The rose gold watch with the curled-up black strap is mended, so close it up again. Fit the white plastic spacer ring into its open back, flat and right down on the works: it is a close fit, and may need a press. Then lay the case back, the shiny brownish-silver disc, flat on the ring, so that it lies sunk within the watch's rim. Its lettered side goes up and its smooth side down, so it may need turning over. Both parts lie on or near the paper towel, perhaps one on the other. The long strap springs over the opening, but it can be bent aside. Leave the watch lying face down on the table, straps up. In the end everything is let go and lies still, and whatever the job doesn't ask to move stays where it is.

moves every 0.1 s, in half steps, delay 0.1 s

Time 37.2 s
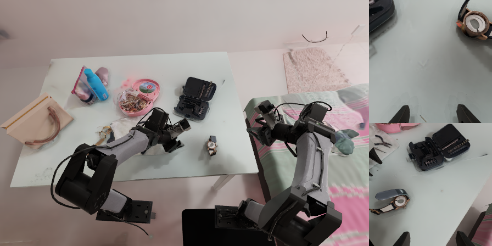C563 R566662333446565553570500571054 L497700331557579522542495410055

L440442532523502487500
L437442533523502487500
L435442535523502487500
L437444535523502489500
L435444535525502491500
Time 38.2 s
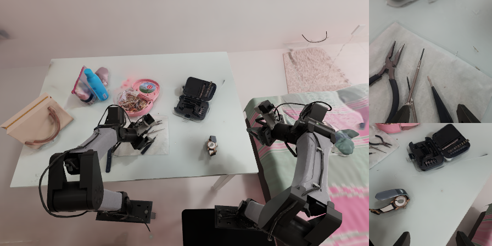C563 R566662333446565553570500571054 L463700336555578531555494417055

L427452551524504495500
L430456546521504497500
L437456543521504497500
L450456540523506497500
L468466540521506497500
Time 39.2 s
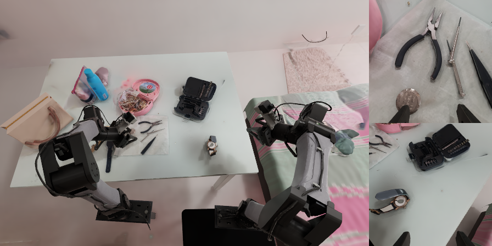C563 R566662333446565553570500571054 L444703339555577531559491420055

L483470558529502500500
L481474555526502502500
L483474556526502502500
L486466554528504502500
L486462554528504502500
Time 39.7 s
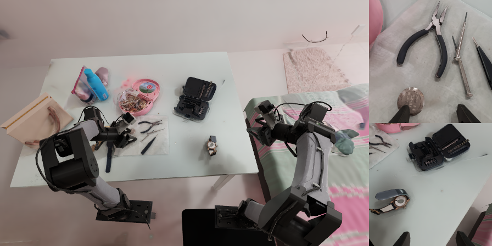C563 R566662333446565553570500571054 L443706340555577532559491420055

L486460552528504502500
L487460550526502502500
L487460550526502502500
L487460550526502502500
L489462547524502501500
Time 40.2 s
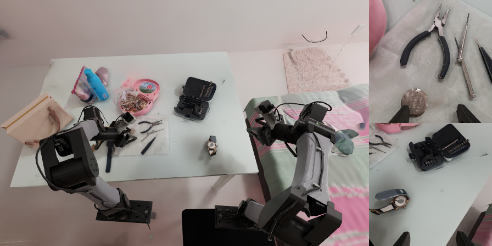C563 R566662333446565553570500571054 L443705342555576534559493420055

L493472531518502502500
L498482516510502500500
L501490506
L500492502
L498494502
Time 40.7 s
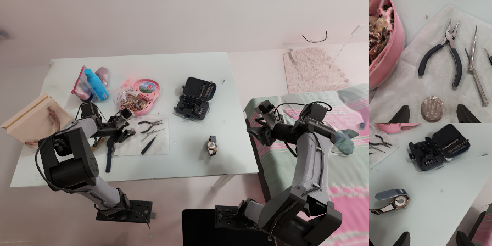C563 R566662333446565553570500571054 L442702346555573539558500419055

L498494500
L500494500
L500496500
L500496500
L500496500
L500496500
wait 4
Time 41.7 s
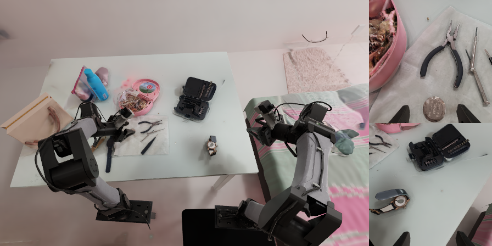C563 R566662333446565553570500571054 L441701347555573540558501419055

L500512498
L500520498
L501528496
L501528494
L504534491
L505542485492500498500
L506548483492500498500
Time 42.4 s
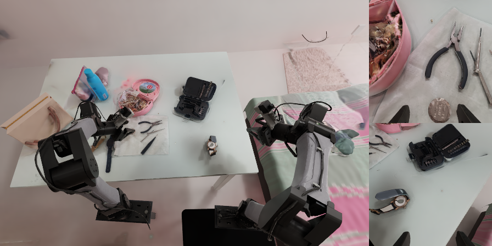C563 R566662333446565553570500571054 L441701348554572543558504419055

L506554481490500498500
L506554481490500498500
L506550481489500495500
L506544481489500495500
L506540481489500495500
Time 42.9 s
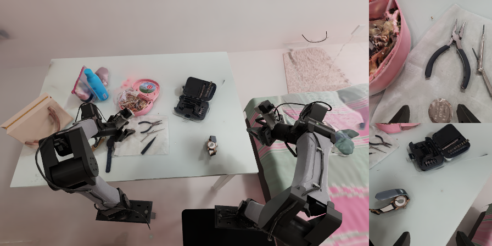C563 R566662333446565553570500571054 L441703349554572543558506419055

L506540481488500497500
L506538481488500497500
L506534481490500498500
L505520487494500499500
L501508496
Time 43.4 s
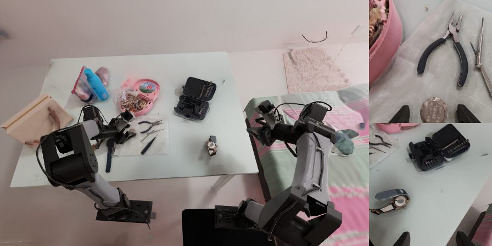C563 R566662333446565553570500571054 L442707346555573540558501419055

hold
hold
hold
hold
L500502500500500500495
L500502500500500500495
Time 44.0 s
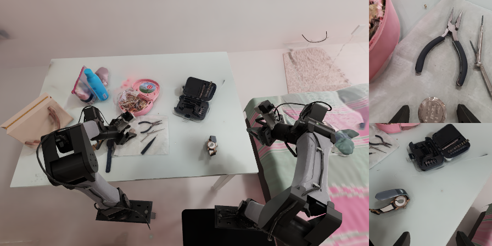C563 R566662333446565553570500571054 L442707346555573540558501419054

L500502500500500500494
L500502498498500500494
L501510494498500500494
L500516490498500500494
L502516490498500500495
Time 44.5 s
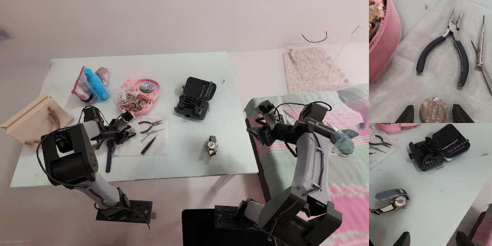C563 R566662333446565553570500571054 L441708347555573541558502418044

L503514488
L503514488496500499494
L503514486494498499495
L501514486494498499494
L501514486494498501494
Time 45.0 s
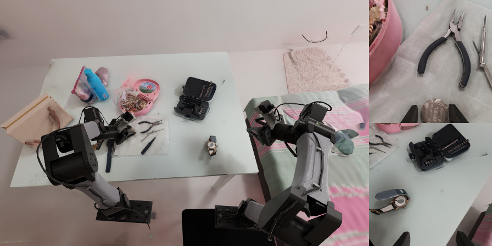C563 R566662333446565553570500571054 L442708347555572542558503418036

L501512488494498501494
L499514487494498501494
L499512487494498501494
L499512487493498503495
L499514487491498502507
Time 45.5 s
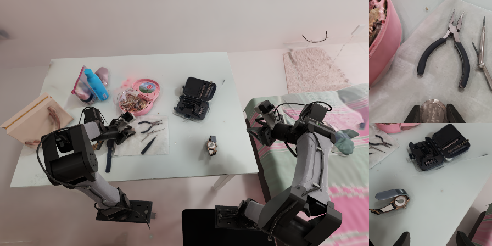C563 R566662333446565553570500571054 L442708347556571543558504418031

L497492497493498503500
L492470506493498503500
L493456505493498503500
L492444506494498501500
L497436503
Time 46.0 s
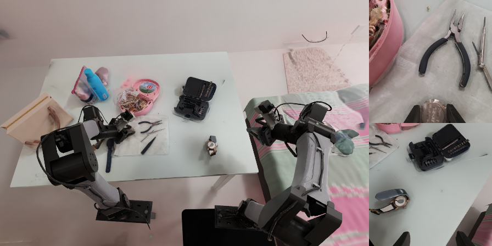C563 R566662333446565553570500571054 L441707347555573541558501419031

L499428504
L499434504
L499444506505500503500
L499456506
L499460506
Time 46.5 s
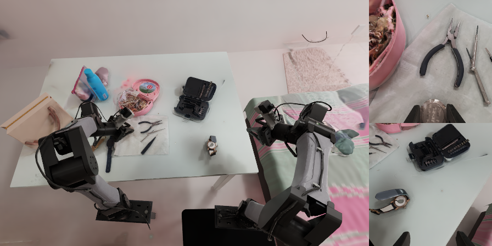C563 R566662333446565553570500571054 L441702347556573539558499419031

L496460509508500502500
L496460509508500502500
L495464511508500502500
L499476506
L502490500
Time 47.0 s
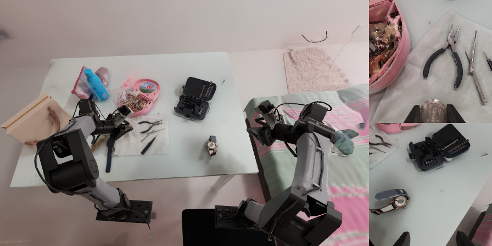C563 R566662333446565553570500571054 L441698348555573540558501419031

L503500497
hold
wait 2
L530498494500504500500
L560496487500506500500
L581496479500508500500
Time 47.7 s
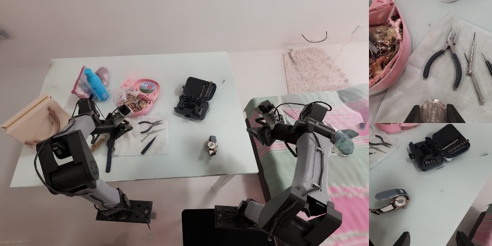C563 R566662333446565553570500571054 L442697347555573540557501418031

L590500475500506500500
L580504483500502500500
L574504488500500502500
L576504492502500502500
L576504492502500502500
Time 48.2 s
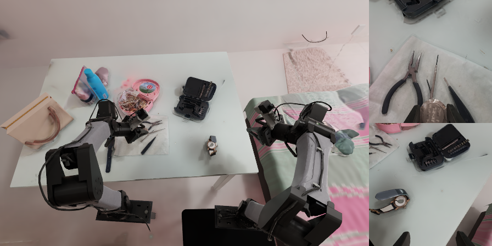C563 R566662333446565553570500571054 L461695341560573533548500412031

L576504492502500502500
L575504494503500503500
L575502494504500501500
L575502494504500501500
L575502496504498501500
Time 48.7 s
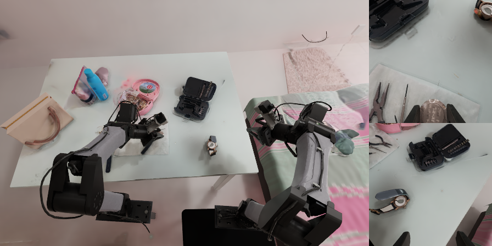C563 R566662333446565553570500571054 L479694336562573527540499408031

L577502497506500501500
L576500499506500501500
L578498499506498501500
L580498501506496499500
L581496506506496499500
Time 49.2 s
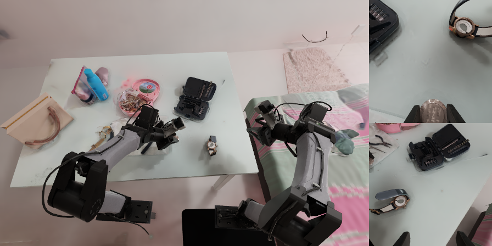C563 R566662333446565553570500571054 L496694330564574521532499405031

L584498511507494497500
L586502517507494497500
L585504521509494498500
L564504527509492498500
L555508531509490498500
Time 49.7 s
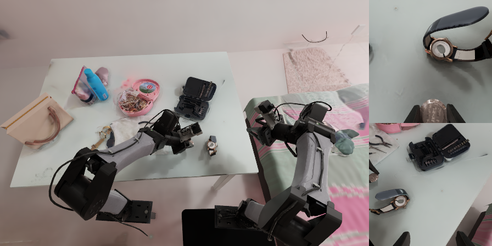C563 R566662333446565553570500571054 L510694326564575517527498404031

L548512533509488496500
L548516531509490496500
L544516530509490496500
L540510532509490496500
L538506533509490496500
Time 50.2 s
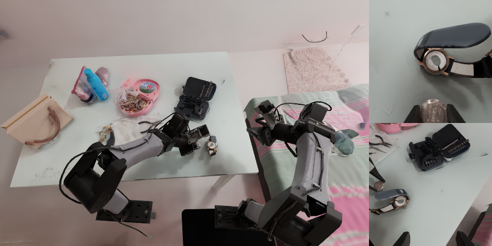C563 R566662333446565553570500571054 L518697325563576517527498404031

L536504533510492494500
L534506530510492494500
L533510528509492496500
L533508528509492496500
L528506529509492496500
